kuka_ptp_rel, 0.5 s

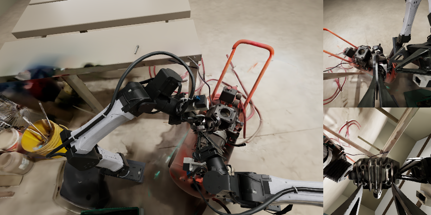R joints 95 58 46 -17 71 -94, 135 -52 748, 91 39 -16, -8 53 84, 58. L joints -48 83 99 -64 26 31, 189 -5 801, 10 -74 -66, -100 -6 -8, 4. Camera -86 8 1343, 47 18 -87, 20 -98 -9

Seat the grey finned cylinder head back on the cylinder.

R: PTP_REL {A1 -6.08, A2 -0.62, A3 -1.78, A4 5.98, A5 -6.09, A6 -4.93}
R: GRIP(54.7)
L: PTP_REL {A1 0.15, A2 0.42, A3 0.49, A4 -0.19, A5 0.02, A6 0.37}
L: GRIP(0.0)
